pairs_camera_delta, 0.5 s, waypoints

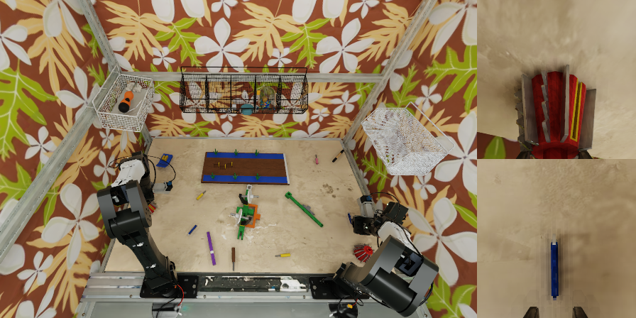R 496 266 865, 2 14 99, 100 5 -3, 23. L -405 184 888, -24 69 68, 43 70 -56, 34. Camera 874, 1 -63 -78

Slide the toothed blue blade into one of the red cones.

R: position x=+1 y=+12 z=+29 rotation rx=-1.1 ry=-0.2 rz=+0.2 grip=-1 | L: position x=+0 y=+0 z=+0 grip=+1
